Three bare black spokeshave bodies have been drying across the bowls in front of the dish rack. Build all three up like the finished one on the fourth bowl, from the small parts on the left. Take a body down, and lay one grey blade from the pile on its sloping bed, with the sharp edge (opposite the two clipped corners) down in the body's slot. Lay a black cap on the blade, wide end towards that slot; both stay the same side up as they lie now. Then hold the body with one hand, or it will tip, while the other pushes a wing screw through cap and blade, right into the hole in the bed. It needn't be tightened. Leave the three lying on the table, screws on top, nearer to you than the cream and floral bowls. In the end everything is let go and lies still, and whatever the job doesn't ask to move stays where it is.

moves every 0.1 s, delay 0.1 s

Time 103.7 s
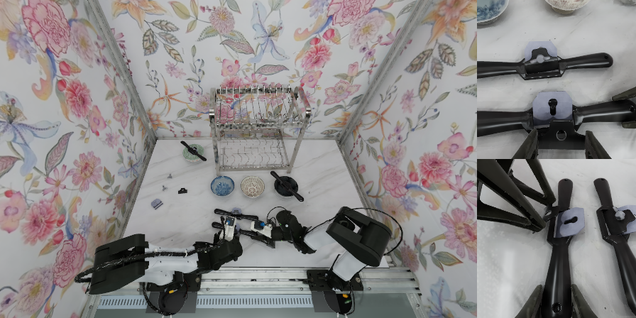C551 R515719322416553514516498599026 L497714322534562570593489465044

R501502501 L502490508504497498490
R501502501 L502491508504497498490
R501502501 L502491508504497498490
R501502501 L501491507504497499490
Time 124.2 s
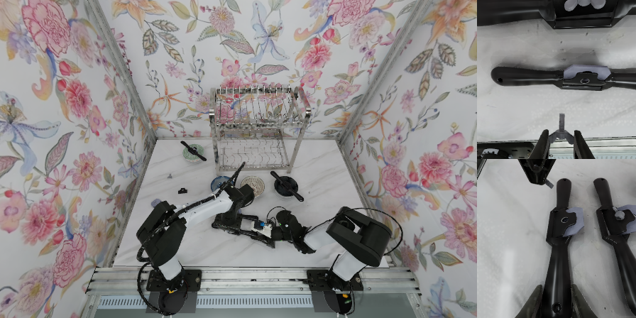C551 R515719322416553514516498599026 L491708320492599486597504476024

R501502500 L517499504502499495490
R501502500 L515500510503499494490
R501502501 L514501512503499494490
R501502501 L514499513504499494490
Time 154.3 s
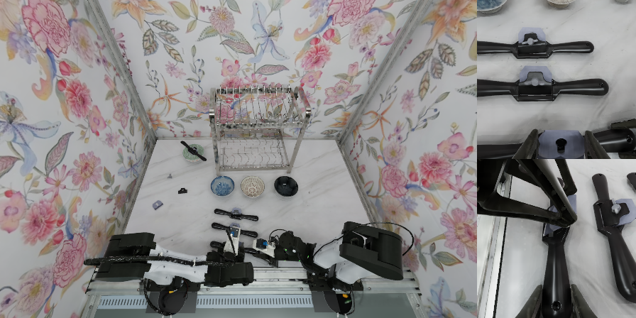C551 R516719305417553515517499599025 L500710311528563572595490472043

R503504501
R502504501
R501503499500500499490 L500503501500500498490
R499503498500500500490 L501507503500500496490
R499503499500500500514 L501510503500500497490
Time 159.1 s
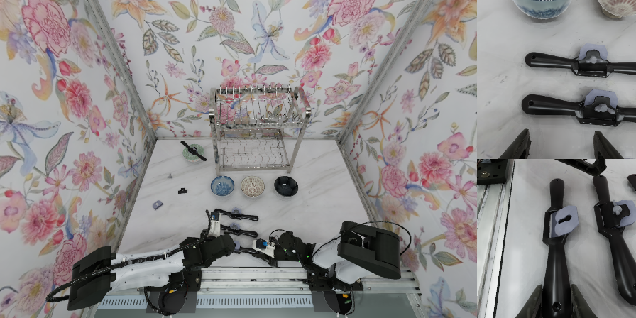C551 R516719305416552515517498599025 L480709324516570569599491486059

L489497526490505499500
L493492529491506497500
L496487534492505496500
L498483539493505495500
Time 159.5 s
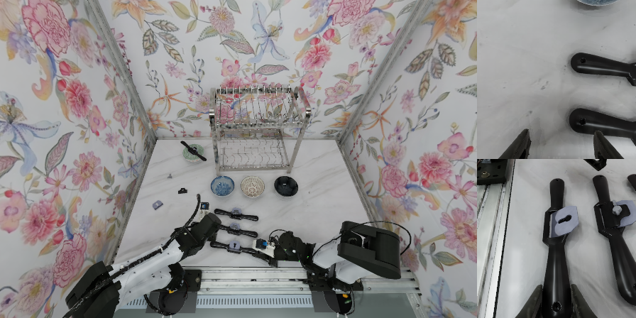C551 R516719305416552515517498599025 L467713331506581558600497494059

L497483542494505495500
L494485542494504495500
L493484544496503495500
L492483547496502495500
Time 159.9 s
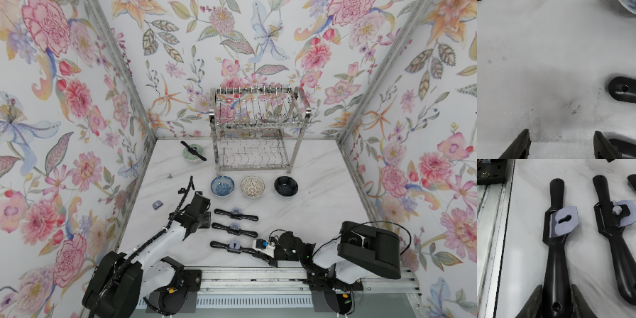C551 R516719305416552515517498599025 L459714339502590544600498499059

L489484548497502496500
L486486548497501497500
L484487547496500497500
L483488548496500497500
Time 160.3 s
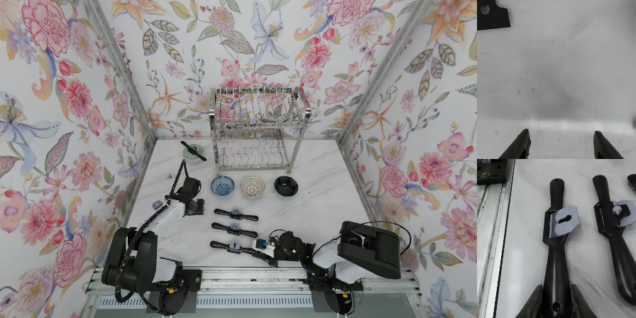C551 R516719305416552515517498599025 L451713350499595533600500504059

L481489548496499497500
L480491547497499497500
L480492545497498498500
L489492535
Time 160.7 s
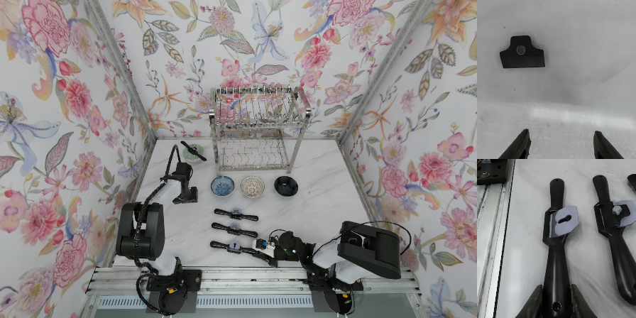C551 R516719305416552515517498599025 L442713361497598522600501509059

L491493533501500498500
L492494530501500497500
L489494533501499497500
L490494532502499498500
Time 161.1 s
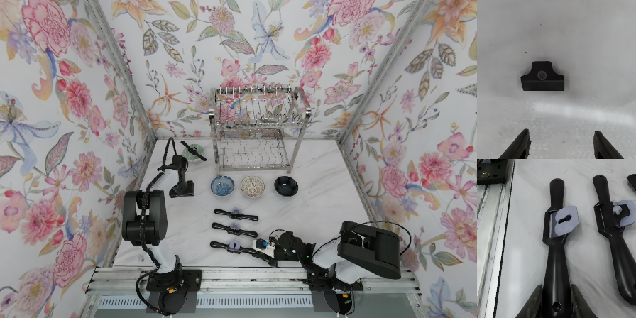C551 R516719305416552515517498599025 L436714367496599514599502512059

L495494528503500498500
L497495526504500498500
L498496524504500498500
L497497524505500498500
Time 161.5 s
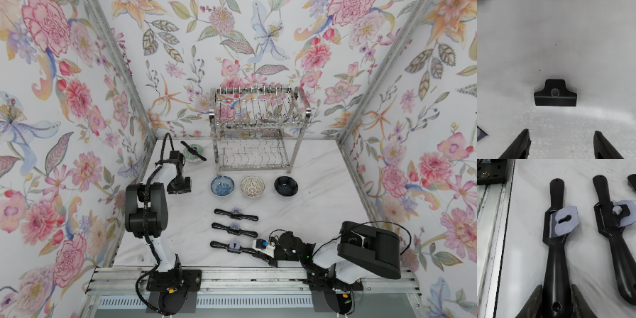C551 R516719305416552515517498599025 L433714370496599511599503513059

L497497525505500498500
L497496526505500498500
L497496527506499498500
L499495524506500498500
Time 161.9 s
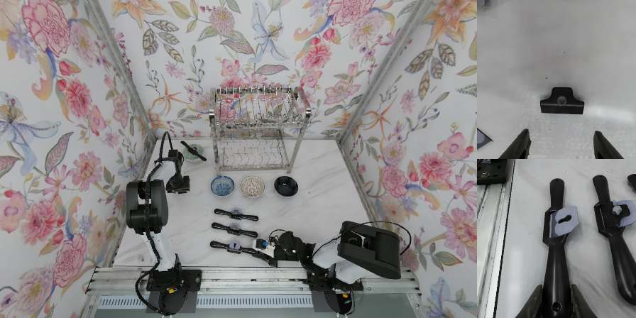C551 R516719305416552515517498599025 L431715372496600509599503513059

L501495521506500498500
L502495520507500498500
L503494521507500498500
L503495521507500498500
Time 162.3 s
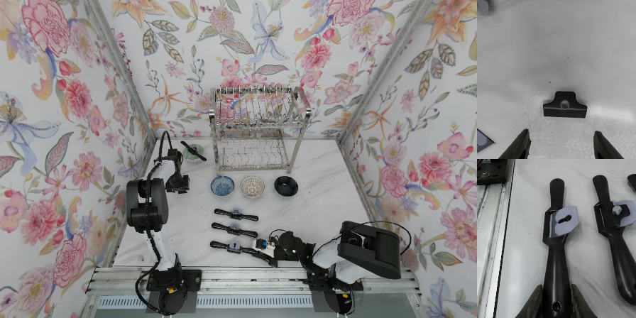C551 R516719305416552515517498599025 L431715372496600508599503513059

L503495521507500498500
L503495518507500498500
L502497513505500498500
L502498508503500499500
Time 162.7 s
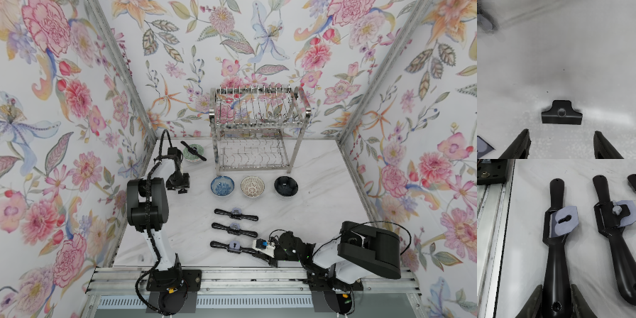C551 R516719305416552515517498599025 L431714376497599512599501513059

L501498505
L500499503
hold
hold
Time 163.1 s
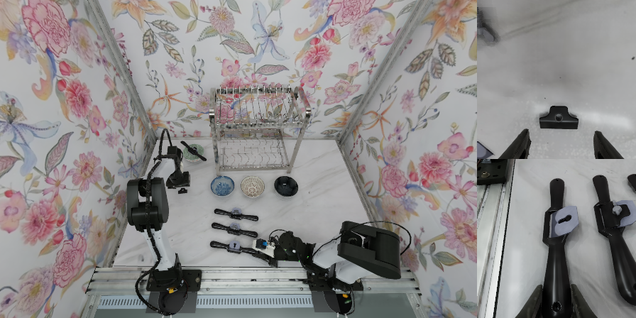C551 R516719305416552515517498599025 L431714378498599514599500513059

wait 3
L499506498
L499510497
L499514496
L498516493
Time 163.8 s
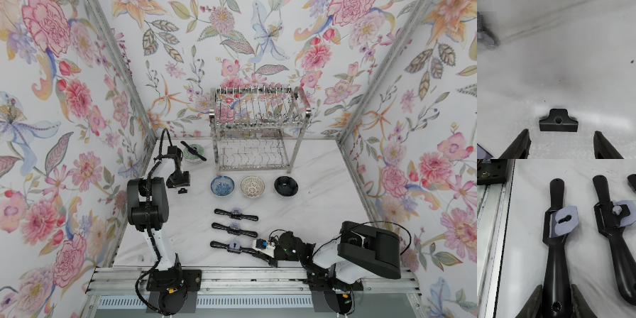C551 R516719305416552515517498599025 L431714378498599515599500513059

L499515491
L499515492
L499515493
L499516493
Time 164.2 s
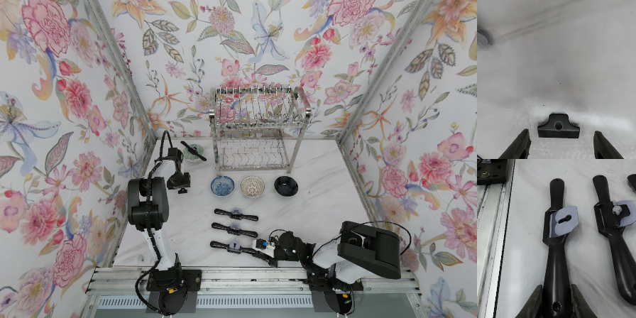C551 R516719305416552515517498599025 L431716378498599516599500513059

L498516493
L498513493
L499510493
L499508492
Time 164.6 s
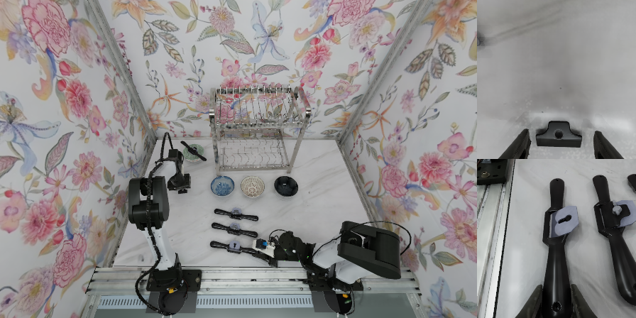C551 R516719305416552515517498599025 L431719378498599516599500513059

L499508492
L499507491
L499508491
L499506493
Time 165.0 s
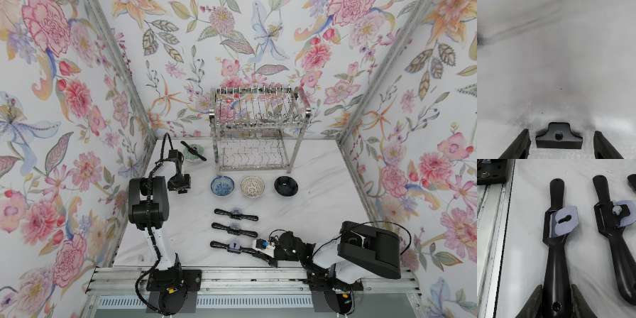C551 R516719305416552515517498599025 L431720378498599515599500513059

L499502496
hold
hold
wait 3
L500501499500500500472
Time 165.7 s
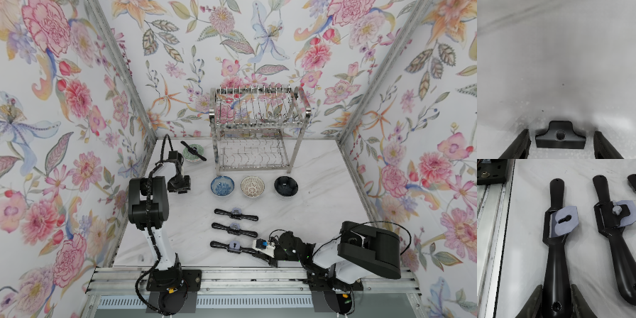C551 R516719305416552515517498599025 L431720377498599514599500514059

L500501499500500500472
L500501498500500500485
L500501498500500500489
L500501498500500500489
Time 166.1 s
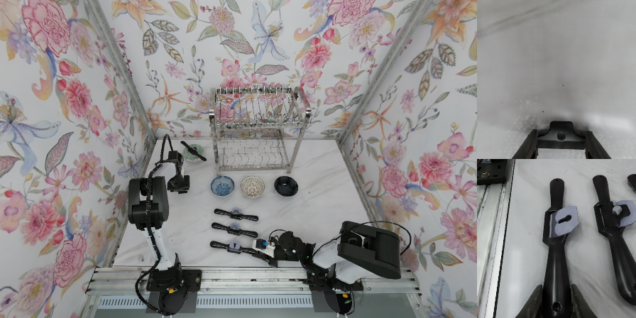C551 R516719305416552515517498599025 L431720377498599515599500514043

L500501498499500500489
L500494498
L500488498
L503478495500500500490
L505468492
L515464485504502500490
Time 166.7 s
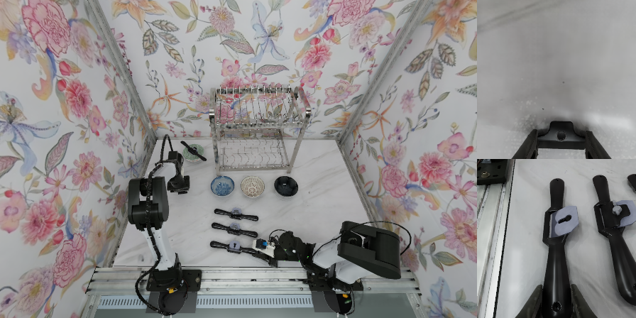C551 R516719305416552515517498599025 L431720375498599513599500514043

L524463480508503500490
L530467474511504500490
L534473474512504500490
L533477477513503499490
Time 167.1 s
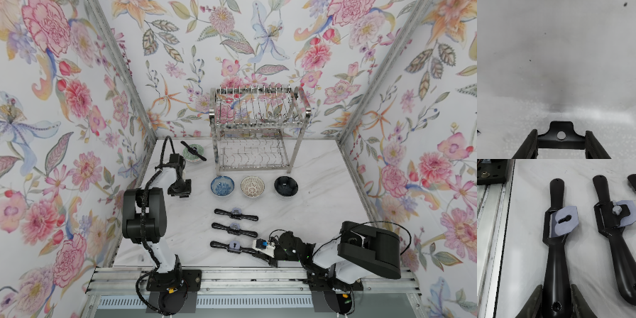C551 R516719305416552515517498599025 L437713366499599516600500509043

L532478480514502499490
L522481491512500499490
L522481491513500499490
L524482489514501498490
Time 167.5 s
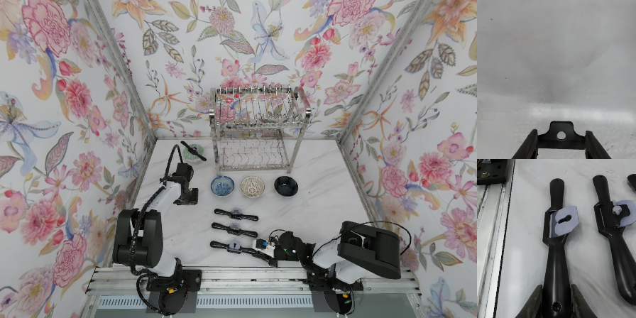C551 R516719305416552515517498599025 L446710356501597524600498503043

L529483480515502498490
L523482489513501498490
L522481491514500498490
L524483489515500498490
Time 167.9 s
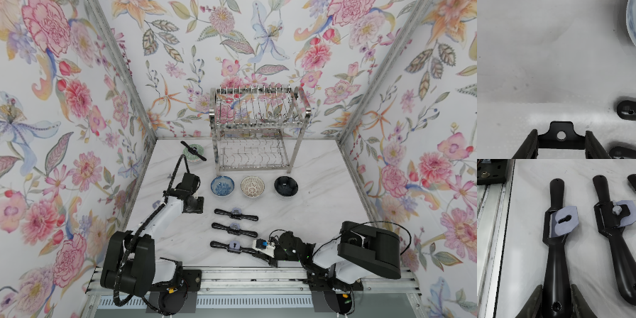C551 R516719305416552515517498599025 L454708348505595532600496497043

L529484480516501497490
L522483488513500497490
L521482491514498496490
L523484489514498496490
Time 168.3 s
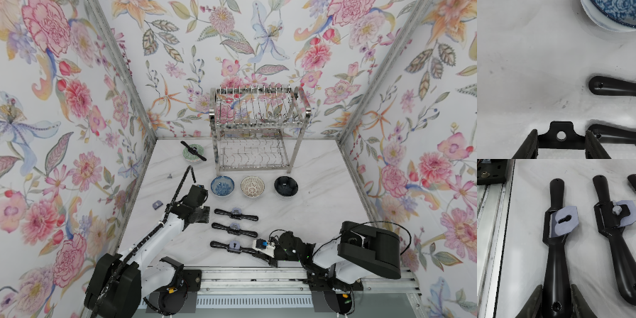C551 R516719305416552515517498599025 L462706339508591541599495491043

L529486479515500496490
L521485488513498496490
L519484489513496495490
L520486487513496495490
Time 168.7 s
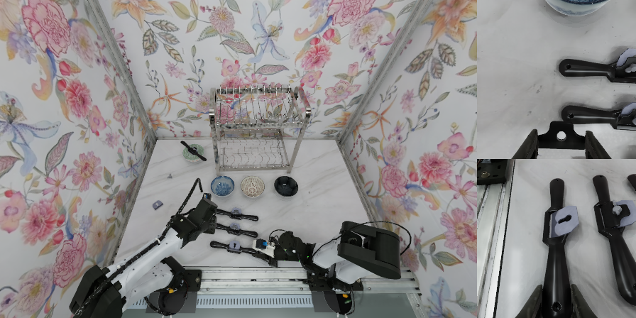C551 R516719305416552515517498599025 L470705331513587548599494484043

L528486479515498494490
L520486488512496494490
L518486489512494494490
L518487487513493494490
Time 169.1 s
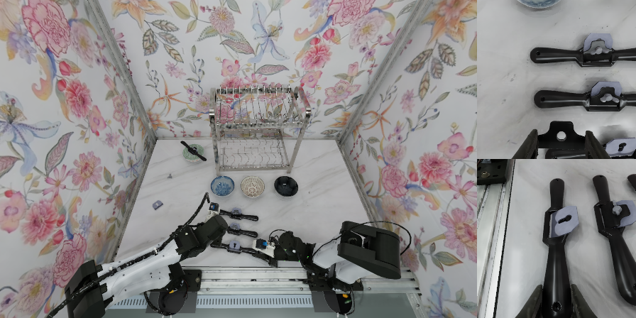C551 R516719305416552515517498599025 L478704323518582554597493478043

L526488478514496493490
L517489486511494494490
L515490489511492493490
L518492487511492493490
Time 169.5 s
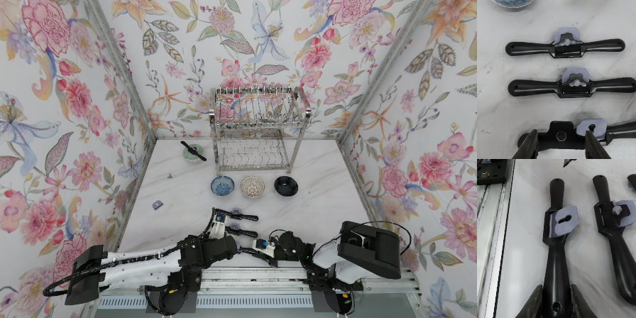C551 R516719305416552515517498599025 L486703315523576560596492473043

L526492478512496493490
L520489488510495492490
L521488493510493490490
L523486495510493488490
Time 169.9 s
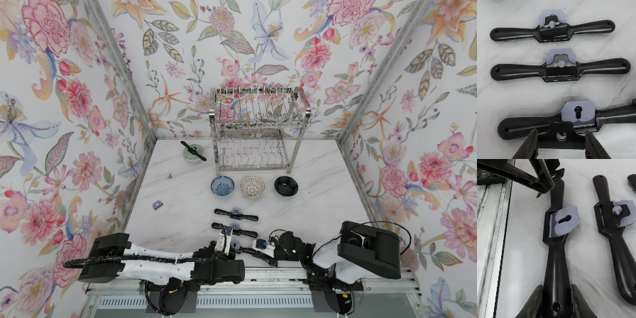C551 R516719305416552515517498599025 L490708308522573564596497471043

L527490491510496489490
L524489494508497489490
L519489500506496488490
L516490504506496489490
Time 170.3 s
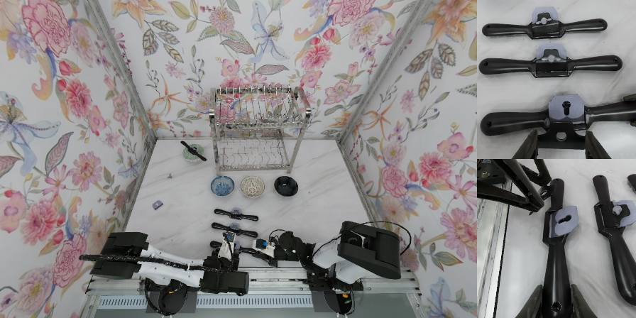C551 R516719305416552515517498599025 L494710304523569568596496472043

L513494504505497491490
L510497504505498493490
L507498505505498495490
L506499505505498496490
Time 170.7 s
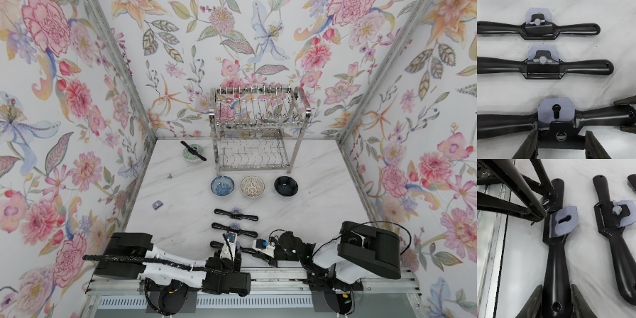C551 R516719305416552515517498599025 L497711305526568569596491474043

L506499506505499496490
L505499506505499496490
L504496505505499497490
L505493505505499497490
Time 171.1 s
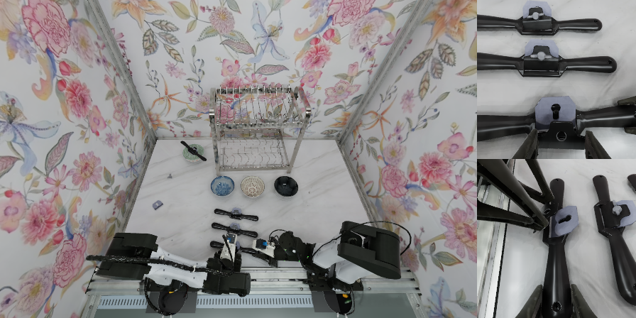C551 R516719305416552515517498599025 L497714305527567569596489473043

L504491505505499498490
L504491505505499498490
L503491505505499499490
L502491505505499499490
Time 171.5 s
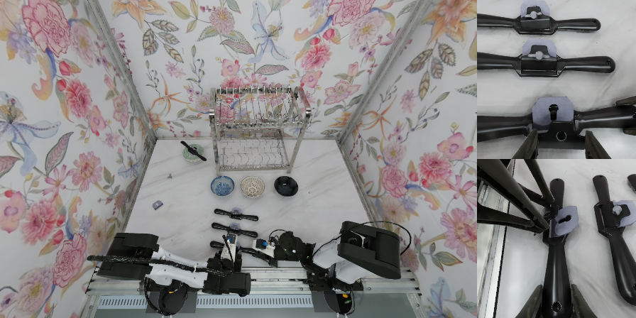C551 R516719305416552515517498599025 L498714305527567569596488473043

L502492504504499499490
L503493503503499499490
L503495501
L503496500
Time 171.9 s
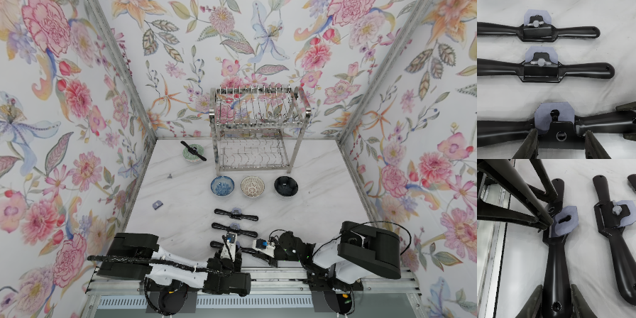C551 R516719305416552515517498599025 L497713306527564572596489474043

L503497500
L502498499
hold
hold
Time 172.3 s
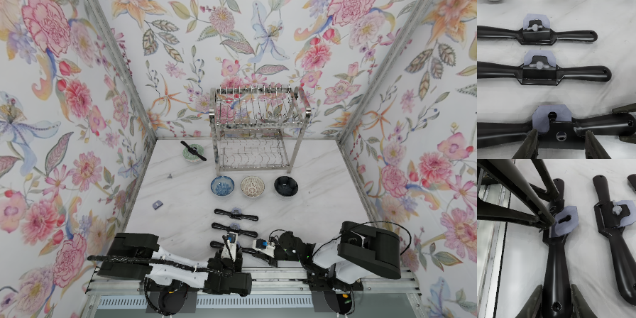C551 R516719305416552515517498599025 L498712306527563572596489474043

hold
L502505503498501500490
L504508506
L504509506
